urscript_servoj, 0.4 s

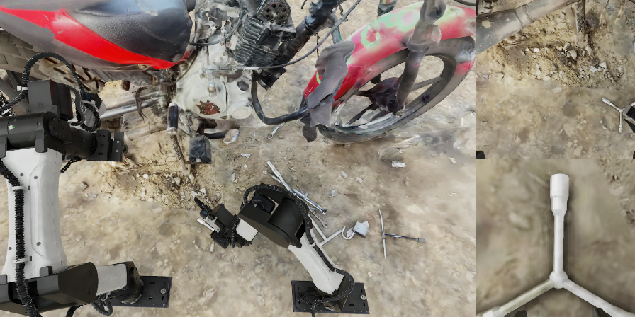R joints 56 134 50 22 0 -2, 223 57 43, 26 39 -88, 85 -53 1, 41. L joints 12 78 98 -83 7 11, 282 321 490, 48 -2 -88, -1 -100 2, 94. Camera -84 -5 1048, 53 0 -85, 3 -100 2
servoj([0.9845, 2.3370, 0.8757, 0.3786, 0.0003, -0.0277]) # right
rq_move(144) # right
servoj([0.2169, 1.3577, 1.7136, -1.4454, 0.1258, 0.1948]) # left
rq_move(0) # left

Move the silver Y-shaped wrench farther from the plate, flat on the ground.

servoj([0.9984, 2.3217, 0.8978, 0.4515, -0.0163, -0.0209]) # right
rq_move(147) # right
